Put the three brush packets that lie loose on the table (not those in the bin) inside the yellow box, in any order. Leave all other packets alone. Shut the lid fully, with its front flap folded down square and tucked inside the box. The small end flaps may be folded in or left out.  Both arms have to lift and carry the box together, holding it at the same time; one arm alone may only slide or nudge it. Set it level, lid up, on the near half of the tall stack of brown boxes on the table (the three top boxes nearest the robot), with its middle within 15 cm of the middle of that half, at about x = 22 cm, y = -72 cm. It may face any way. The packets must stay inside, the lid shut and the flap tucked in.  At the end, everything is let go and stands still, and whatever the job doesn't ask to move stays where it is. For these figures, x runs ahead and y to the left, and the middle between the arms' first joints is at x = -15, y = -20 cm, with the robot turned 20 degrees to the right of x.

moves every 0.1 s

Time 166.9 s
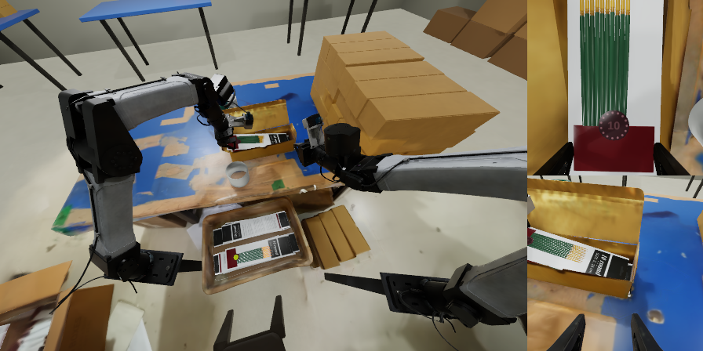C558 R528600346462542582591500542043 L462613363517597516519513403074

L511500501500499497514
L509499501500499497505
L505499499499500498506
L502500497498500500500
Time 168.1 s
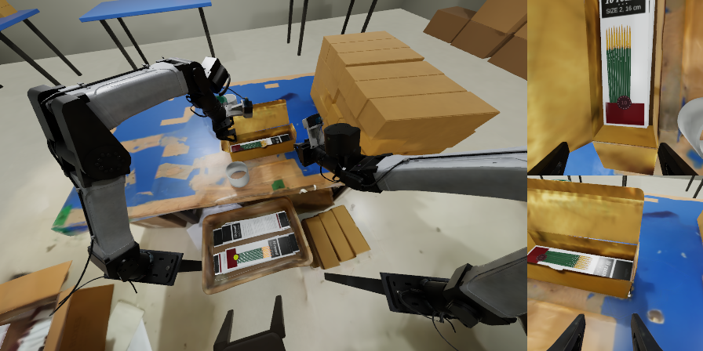C558 R528600346462542582591500542043 L466600364529593522519517403083

L507458508509505470505
L510459509510506469505
L513457509510506469505
L514455507510506469500
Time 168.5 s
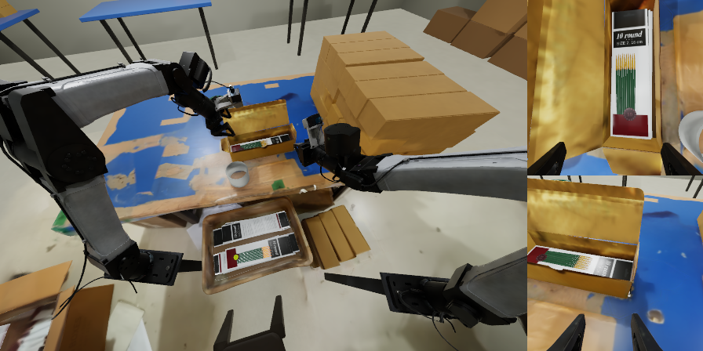C558 R528600346462542582591500542043 L465594366552582526522517404089

L512461514508505474500
L509470519506504480500
L506479524503503487500
L505489525501503492500
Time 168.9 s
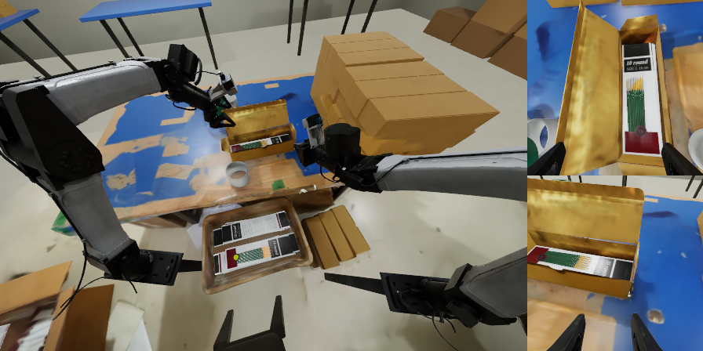C558 R528600346462542582591500542043 L467587373564571529522519404089

L503498518498502496500
L501502510497502498500
L501499507498502498500
L501495508499502497500
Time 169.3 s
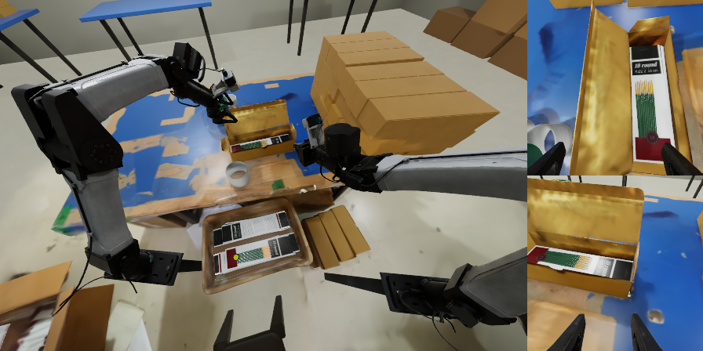C558 R528600346462542582591500542043 L467588378565571528522518404089

L501495508500502497500
L500497507500501497500
L500498504
L502497504
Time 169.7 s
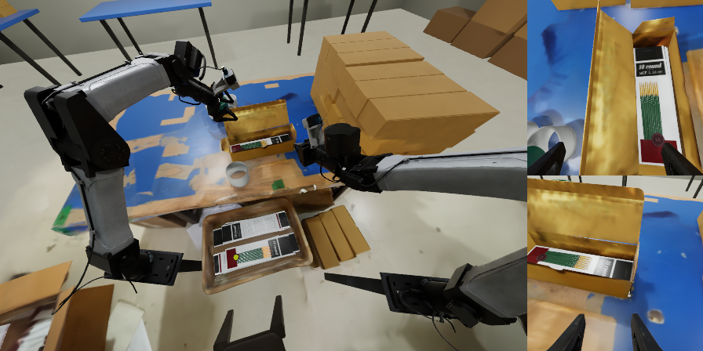C558 R528600346462542582591500542043 L468588381565571528522518404089

L503496506
L502495505
L501497502
L501497499
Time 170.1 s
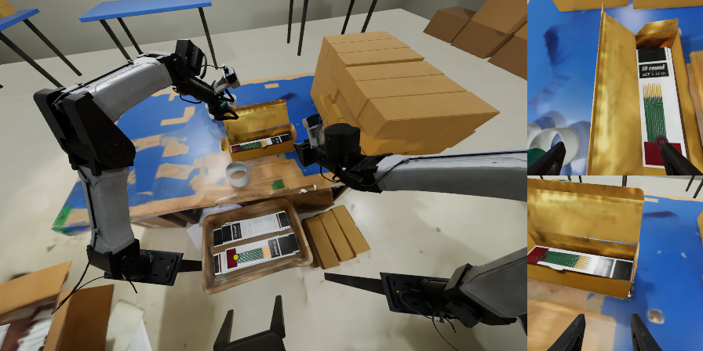C558 R528600346462542582591500542043 L468588382565570529522519404089

L501497499
L501497500
L501497500
L500497500
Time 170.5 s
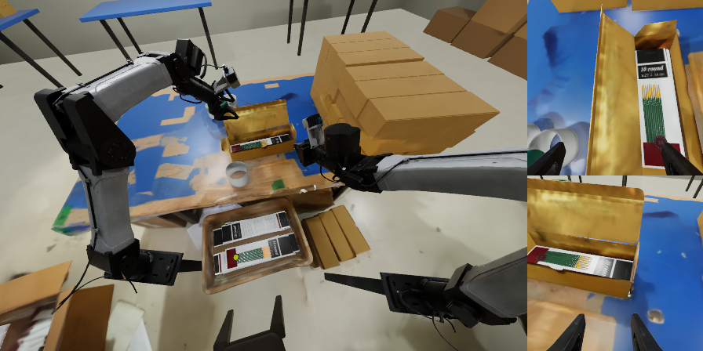C558 R528600346462542582591500542043 L468588382566570528522518404089

L500498500
hold
hold
hold
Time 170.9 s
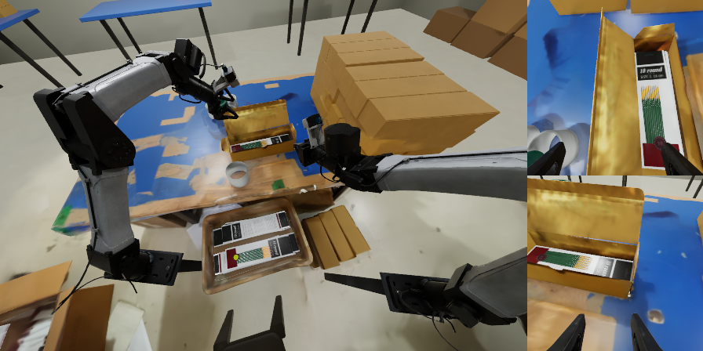C558 R528600346462542582591500542043 L468587382567569527521517404089

hold
L501503503502500500500
L502506506504500500500
L502517507504500500500
L502528507503500500500
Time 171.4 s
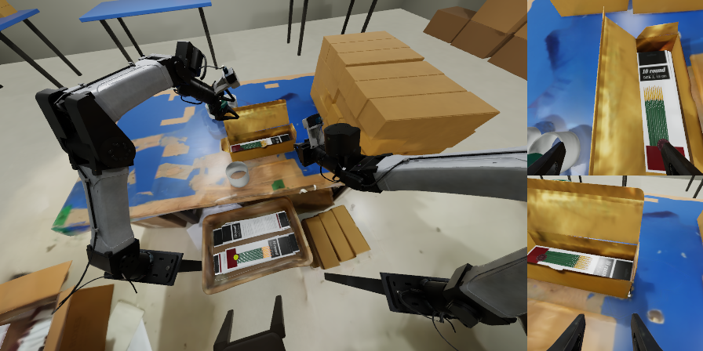C558 R528600346462542582591500542043 L469590383567568528521518404089

L502535505
L502536506
L504532503502500500500
L505527500501500500500
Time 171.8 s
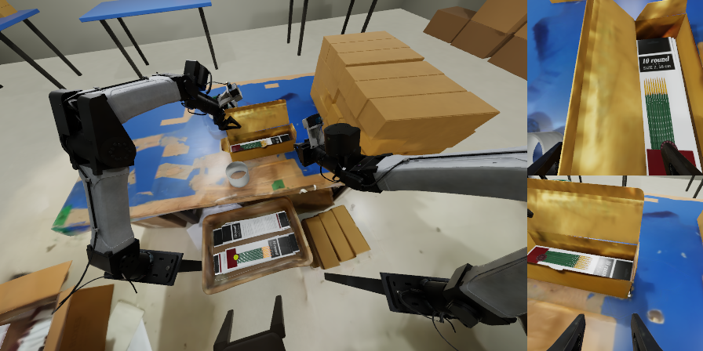C558 R528600346462542582591500542043 L468601383567569527521517404089

L507510493500500499500
L510497486
L508490480498500499500
L508481478498500499500
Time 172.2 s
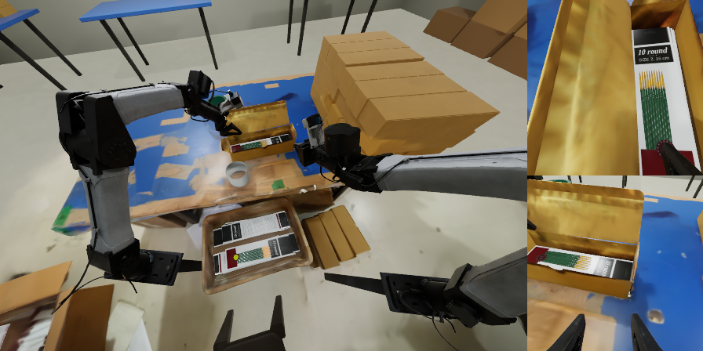C558 R528600346462542582591500542043 L468606381567570525522514403089

L508475481
L508473480
L507475478499500499500
L506477479
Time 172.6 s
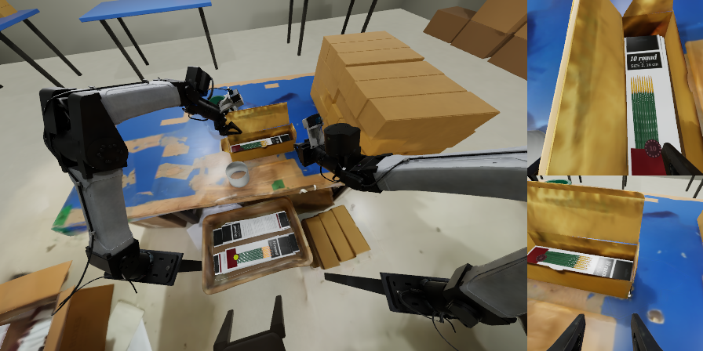C558 R528600346462542582591500542043 L470602377567570524522513403089

L505478480
L504481484
L503484486
L503486489
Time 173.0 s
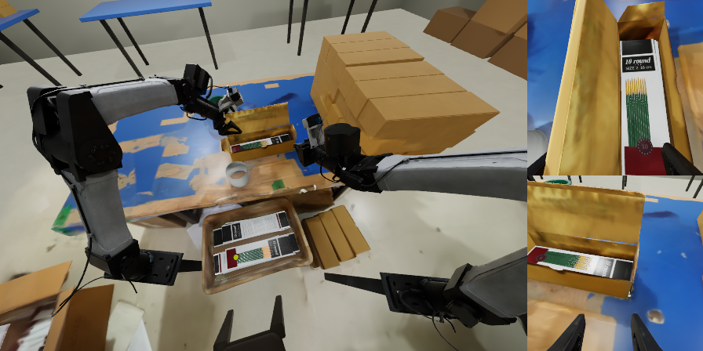C558 R528600346462542582591500542043 L470600375567570524522512403089

L503487490
L503487491
L503487491
L503488492
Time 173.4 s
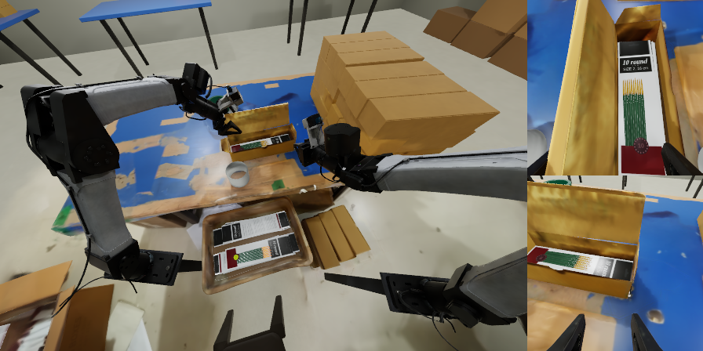C558 R528600346462542582591500542043 L470598373568570524522512403089

L502491496
L501497499
L499502500
L498504501
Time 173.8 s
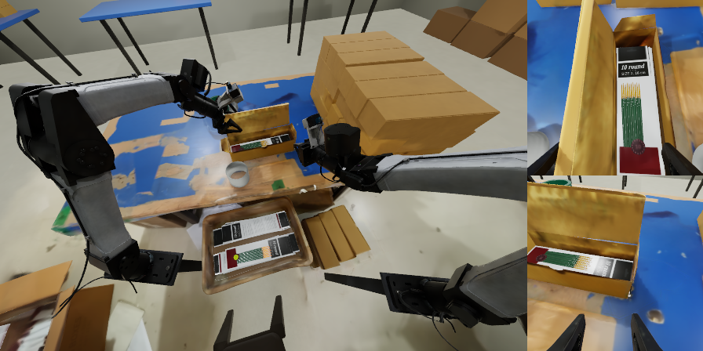C558 R528600346462542582591500542043 L471596372568569524522513403089

L498504501
L499503501
L499503501
L499503501
L499503501
L499503501
L499503501
L500501499
L500500496
L502498491498499500500
L504494486
L508489482498499500500
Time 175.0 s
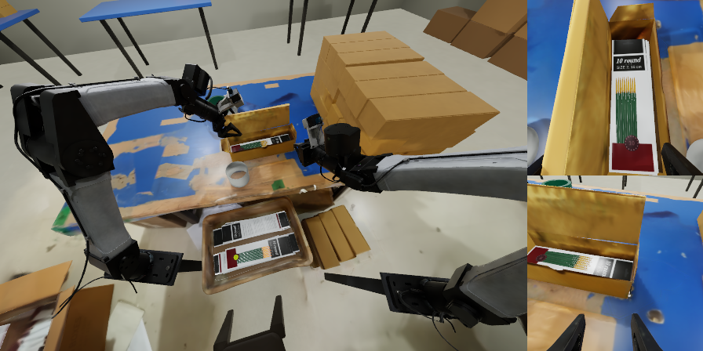C558 R528600346462542582591500542043 L471599369566571522523509403089

L511486479498500500500
L514488478498500501500
L514493477496499501500
L514499478495499502500
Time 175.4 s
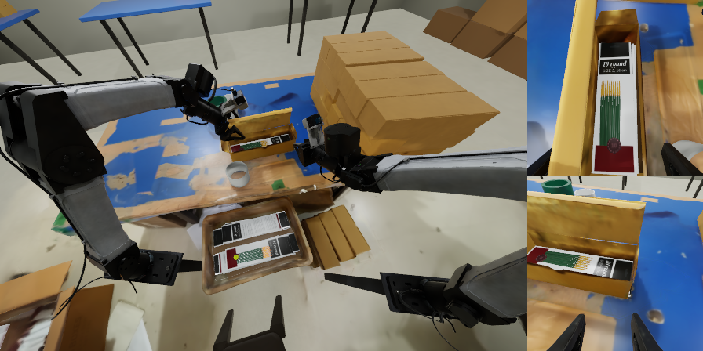C558 R528600346462542582591500542043 L475598362565573519522506403089

L514501481496499502500
L509499487497499502500
L508498490
L508497493
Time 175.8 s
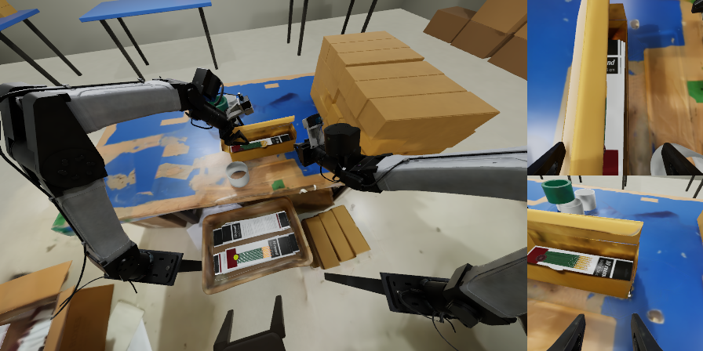C558 R528600346462542582591500542043 L478600358563576516523502403089

L507496495
L508495495
L507494497502501499500
L507494496
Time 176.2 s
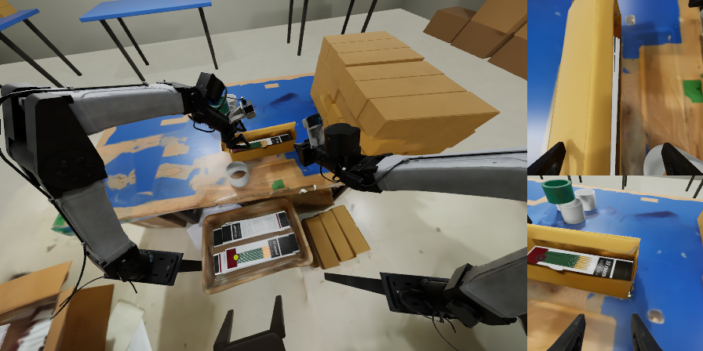C558 R528600346462542582591500542043 L479602355562577515523500403089

L506493498
L505495496501501498500
L505494496
L504492498
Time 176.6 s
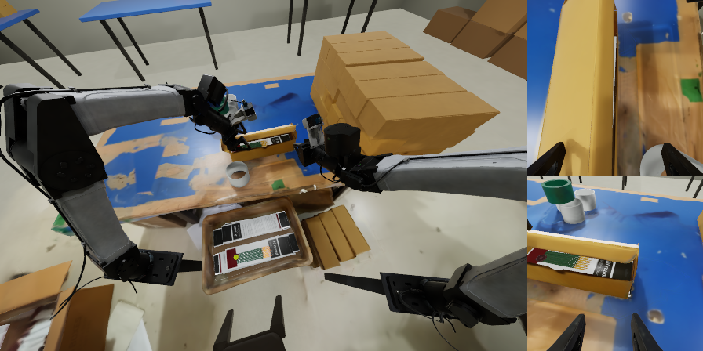C558 R528600346462542582591500542043 L480604354562578513522499403089

L505491499
L505489500503501498500
L505488501503501498500
L505488501503501498500
L504488501503501498500
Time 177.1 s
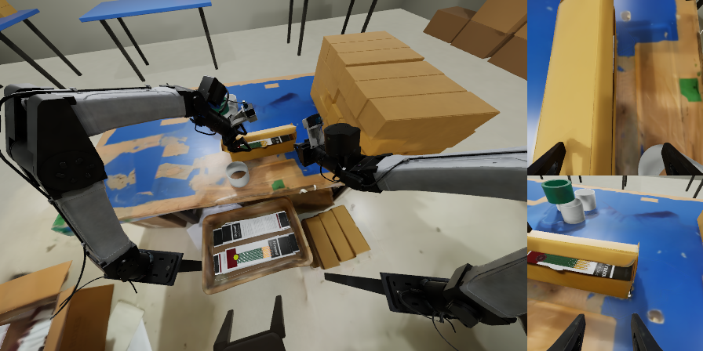C558 R528600346462542582591500542043 L480604353562578513522499402089

L504489502503501498500
L503490502
L502493502
L502496502
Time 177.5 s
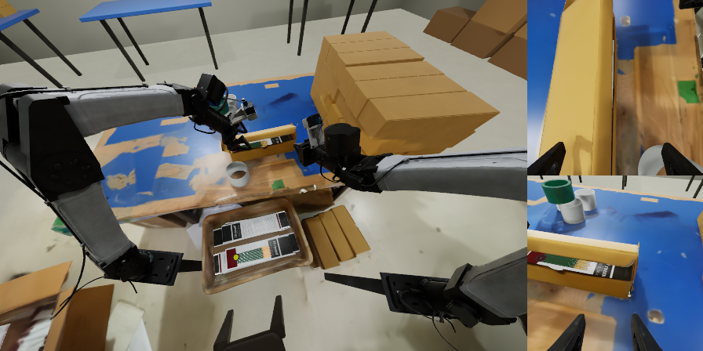C558 R528600346462542582591500542043 L480602353563577514522500402089

L502497502
L502497502
L502498502
hold
